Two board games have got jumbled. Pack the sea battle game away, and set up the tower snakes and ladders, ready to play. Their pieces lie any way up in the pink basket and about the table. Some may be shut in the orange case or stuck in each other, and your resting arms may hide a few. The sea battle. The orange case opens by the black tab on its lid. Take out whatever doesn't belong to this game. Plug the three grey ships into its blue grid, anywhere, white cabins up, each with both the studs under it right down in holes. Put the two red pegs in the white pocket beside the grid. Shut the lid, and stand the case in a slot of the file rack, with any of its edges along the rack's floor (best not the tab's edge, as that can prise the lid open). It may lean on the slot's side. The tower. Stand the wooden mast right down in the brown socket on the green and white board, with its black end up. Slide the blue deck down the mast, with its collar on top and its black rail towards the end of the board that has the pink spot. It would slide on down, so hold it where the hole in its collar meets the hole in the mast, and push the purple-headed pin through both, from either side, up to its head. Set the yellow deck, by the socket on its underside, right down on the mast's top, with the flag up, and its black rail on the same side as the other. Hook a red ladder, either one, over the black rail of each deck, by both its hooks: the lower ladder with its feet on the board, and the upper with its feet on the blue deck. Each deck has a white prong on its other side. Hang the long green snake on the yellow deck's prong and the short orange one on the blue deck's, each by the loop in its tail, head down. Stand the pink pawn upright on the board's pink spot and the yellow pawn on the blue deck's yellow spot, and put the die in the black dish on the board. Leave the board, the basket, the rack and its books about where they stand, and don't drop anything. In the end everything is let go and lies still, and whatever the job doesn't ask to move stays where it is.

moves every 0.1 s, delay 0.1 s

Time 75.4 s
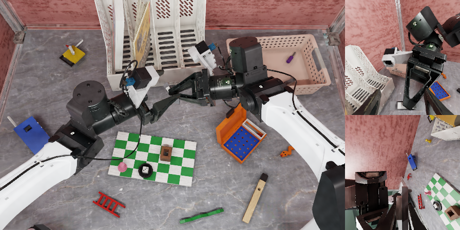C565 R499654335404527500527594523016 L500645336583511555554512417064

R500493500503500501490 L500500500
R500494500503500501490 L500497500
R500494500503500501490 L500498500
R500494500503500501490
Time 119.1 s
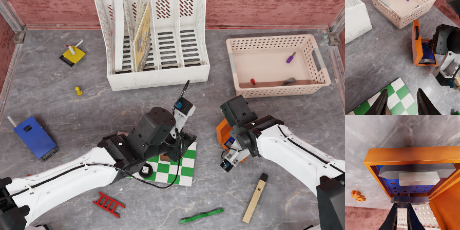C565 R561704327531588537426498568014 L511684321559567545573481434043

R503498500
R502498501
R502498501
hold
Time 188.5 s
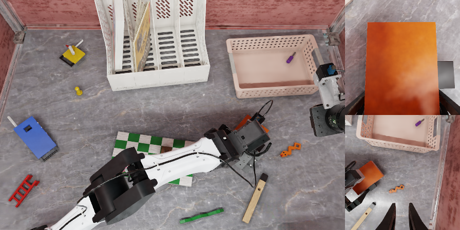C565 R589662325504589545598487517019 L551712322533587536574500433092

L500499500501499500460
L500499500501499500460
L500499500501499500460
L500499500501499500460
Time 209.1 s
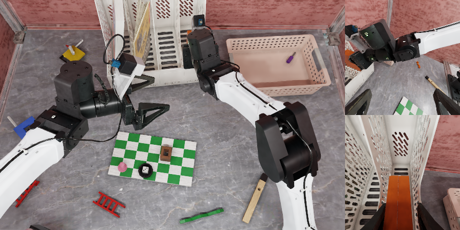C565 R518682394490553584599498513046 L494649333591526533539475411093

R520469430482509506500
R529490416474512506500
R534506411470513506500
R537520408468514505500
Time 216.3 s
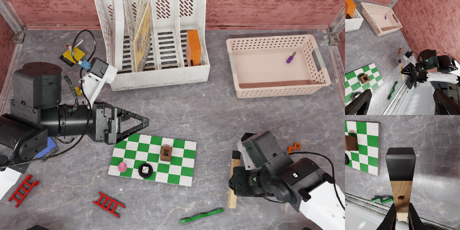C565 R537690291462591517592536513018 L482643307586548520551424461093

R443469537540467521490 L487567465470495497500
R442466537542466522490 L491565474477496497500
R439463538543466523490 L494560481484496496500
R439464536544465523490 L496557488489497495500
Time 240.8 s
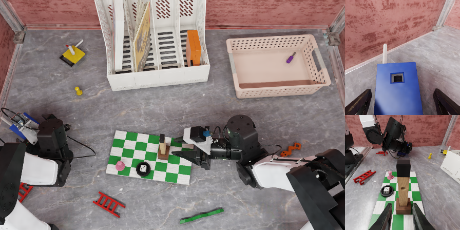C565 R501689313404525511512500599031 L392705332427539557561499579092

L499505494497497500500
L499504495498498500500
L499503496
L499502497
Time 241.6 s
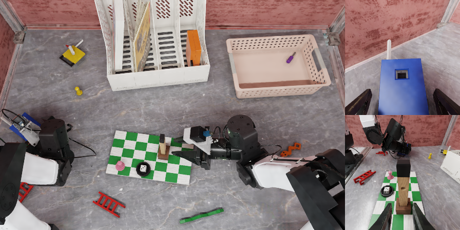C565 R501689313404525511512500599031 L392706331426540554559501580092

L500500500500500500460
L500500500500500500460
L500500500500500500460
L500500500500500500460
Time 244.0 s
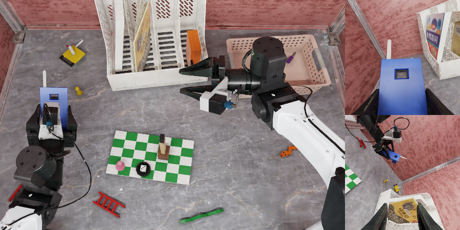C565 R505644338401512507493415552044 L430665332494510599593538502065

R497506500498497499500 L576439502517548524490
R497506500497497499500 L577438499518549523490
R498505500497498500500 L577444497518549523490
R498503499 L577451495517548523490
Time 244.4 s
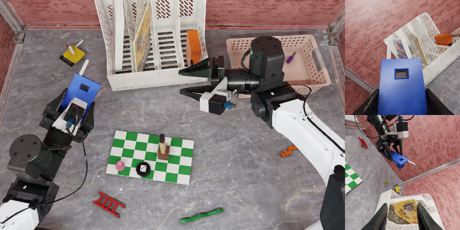C565 R505646338401513505492416553044 L449653335535506594576556468065

L576459493518548523490
L575464491518548522490
L571471491518547521490
L568477491518547520490
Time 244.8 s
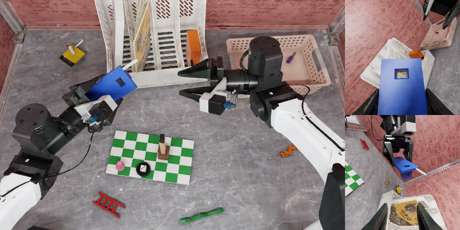C565 R504646337401512504492416554044 L471648337569513571543571445065

L559487491517542517490
L551495491515537514490
L533495489513526508490
L519489489511518503490
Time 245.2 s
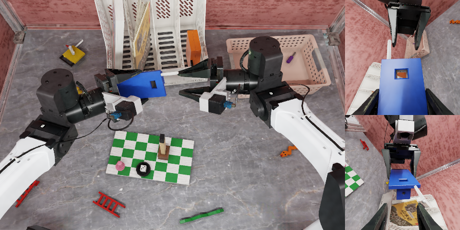C565 R504646337401513504492417555044 L486649339586521547513580441065

R500498500 L511488486509513501490
R500497501 L511489485507513500490
R500498501 L511490485505512499490
R500498501 L510490485505512499490
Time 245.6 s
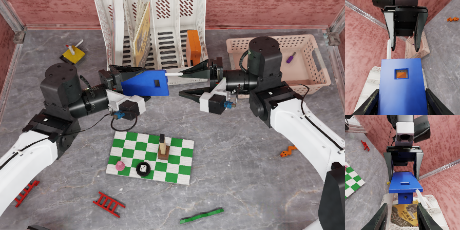C565 R504646337401512503491417555044 L486649339586521547510583445065

R500498502 L510491485504511498490
R501498502 L509493486502510498490
L505493491502506498490
L499493500
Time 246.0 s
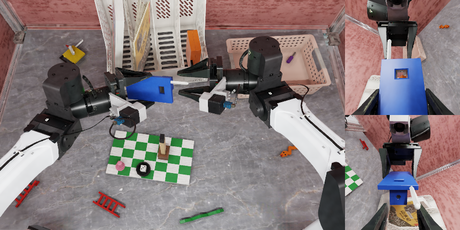C565 R504646338401512504492416553044 L490648334591520536504583445065

L497493505502498499490
L496494506502497499490
L497494505502497499490
L497494505502497499490
L497495505501497499490
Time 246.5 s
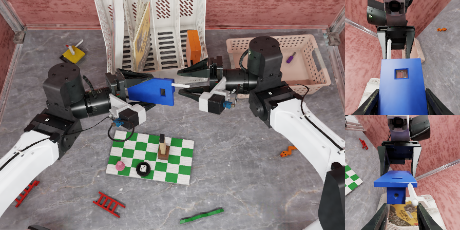C565 R504646338401512504492416553044 L490647334592519535503584446065

L497496505
L498497504
L498497503
L499498501
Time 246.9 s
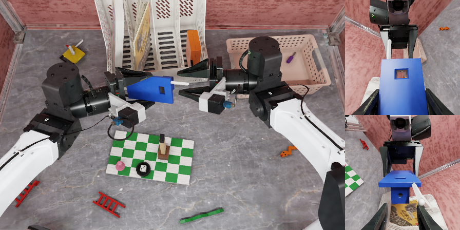C565 R504646337401512504492417554044 L489647335591519537505584446065

L500498501
hold
hold
hold
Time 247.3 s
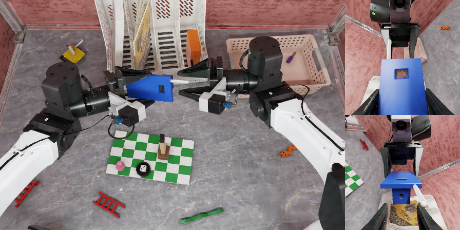C565 R504646337401512504492416554044 L489647336591518538506584446065

hold
hold
R491503502500499499518
R482505504500498499518
R478505505500499499510
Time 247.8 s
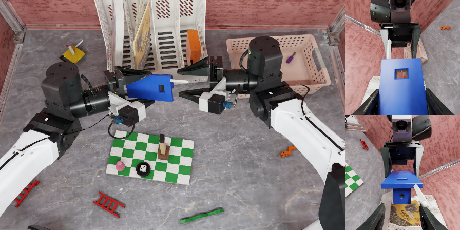C565 R503646337401512503491416554061 L489647336591518538506584446065

R478507507
R481510509
R482508510
R486505509
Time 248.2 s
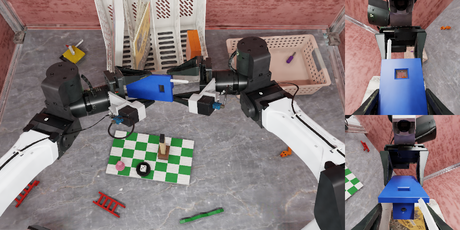C565 R497647337401513502490417554062 L489647336591518538506584446065

R490503508
R494503509
R495503509
R495503508
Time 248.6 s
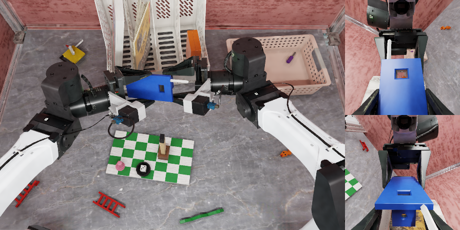C565 R496647337401513502490417554062 L489647336591518538506584446065

R496503506
R497502503
hold
hold
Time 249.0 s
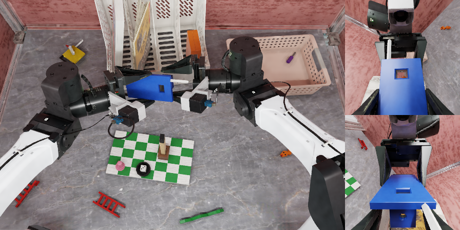C565 R495648339401513503491417554062 L489647336591518538506584446065

hold
hold
hold
R500501500500499499460
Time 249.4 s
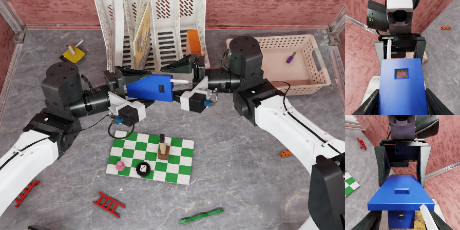C565 R495648339401513503491416554062 L489647336591518538506584446065

R500501499500499499460
R501501499500499499460
R501501499500499500470
R501502499500499500470
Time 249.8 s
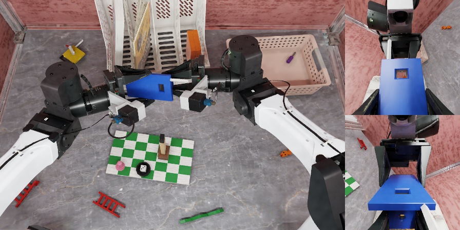C565 R495648339401513503490416554032 L489646336591518539506584446065

R501502499500499500470
R501501498
R501502499
R501501499
R501501499
R500501498
R500501498
R500501498
hold
R500501498
R500501498
R500501498
R500501499
R500501498
L500501499500501500530
L500501499500501500530
L500501499500501500526
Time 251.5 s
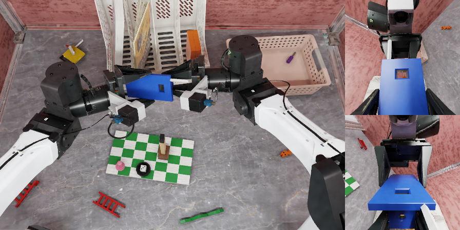C565 R495649338401514501489417554032 L489645335591517537506585447091

R501497502 L500503501
R500493503 L499505502
R500493503 L499505503
R500493503 L499505503
R500493503 L500505503
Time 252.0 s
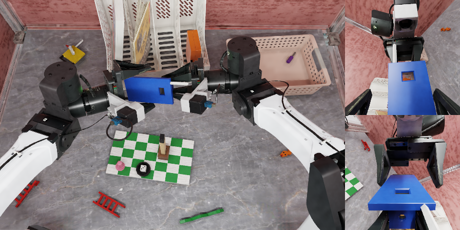C565 R495650338401514500488417555032 L489645335591517537505585447092

R500494503 L500505502
R500495502 L500505502
R501496502 L500505502
R501496501 L500504502
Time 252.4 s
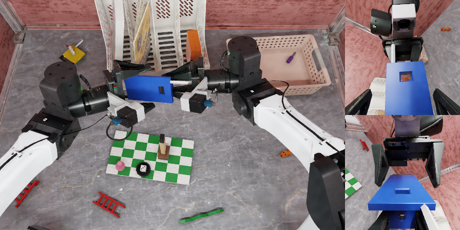C565 R495649338401514501489417555032 L489645335591517537505585447092

R500497500 L499504502
R500497499 L499502501
R500497499 L499502501
R501497499
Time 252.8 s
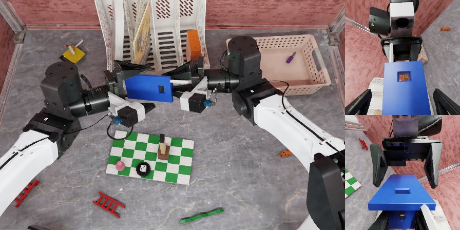C565 R495649339401514502490417555032 L489646335591518537505585447092

R501497499
R500497499
R500497499
R500498499
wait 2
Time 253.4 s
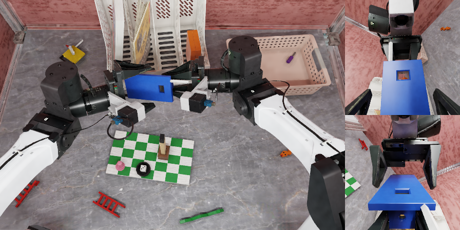C565 R495648339401514502490417554032 L489646335591518537505585447092

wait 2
L489499494
L478498489
L469494484
L467486478
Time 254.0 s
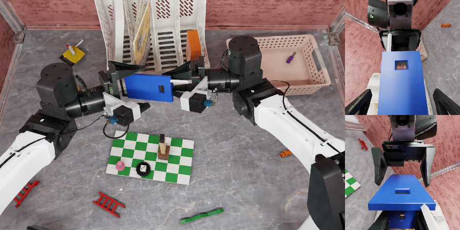C565 R495648339401514502490416554032 L483647336589519541507584446092

R500501499488504503490 L481487479501504500500
R500502498476507506490 L494493482500506500500
R500505496463511509490 L503500485498506500500
R499504495456513511490 L504501488498505500500
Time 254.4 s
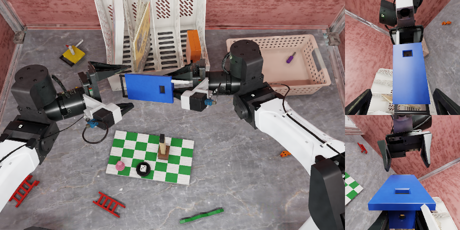C565 R495650338401511505495427569032 L477644333589518541507585448092

R498501494452515513490 L504500489498504500500
R497497494451515514490 L504499490498504499500
R497493495451516515490 L503499491499503499500
R497492496451517515490 L502498494
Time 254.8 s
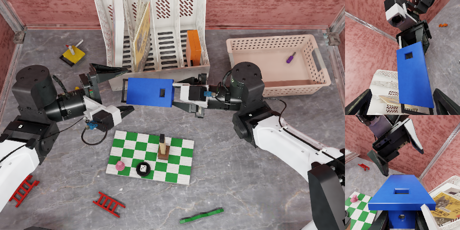C565 R495653333401507514511469594032 L477645332590518539506584447092

R497493497450518515490 L501497496
R498493497449519515490 L501497498
R498494498449519515490
R499495499448519514490
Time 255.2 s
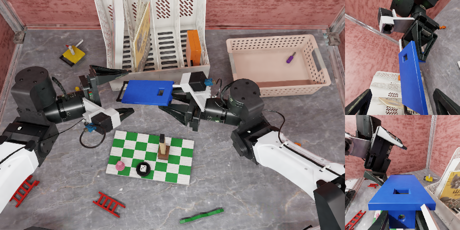C565 R493651329404505526527519595032 L477644331591518538506585447092

R499497501447519514490
R499500501446520513490
R499502501445520512490
R500503501445519511490
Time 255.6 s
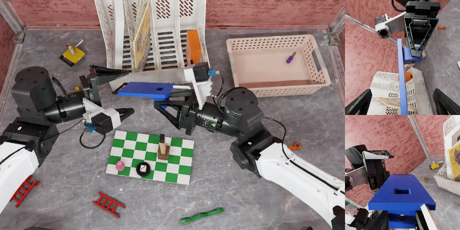C565 R492648326408509537534565568032 L477644331591518538506585447092

R500500504446519511490
R499493506447519512490
R498487506449519513490
R498486505449519513490
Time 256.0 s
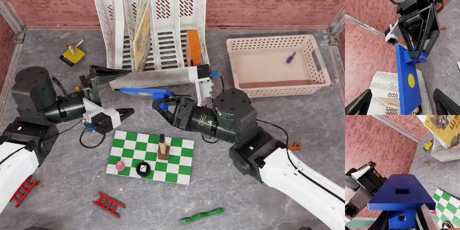C565 R491648325413523543534592519032 L477644331591518538506584447092

R498487506449519512490
R499489506450518512490
R499491507455516511490
R498497507458514509490
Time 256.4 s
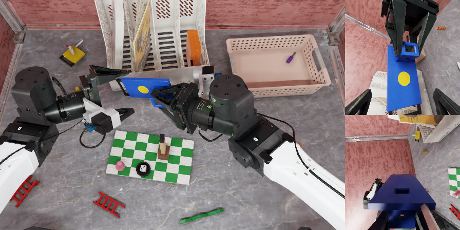C565 R491641326416532543520593470032 L477644331591518538506584447092

R497505508470510505490
R497510507482507502490
R497511505491504500490
R497507506496502500490
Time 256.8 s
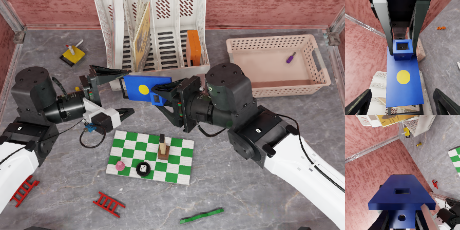C565 R491641326418539541513583446032 L477644331591518538506584447092

R497504508
R496503508
R496501507
R497497506
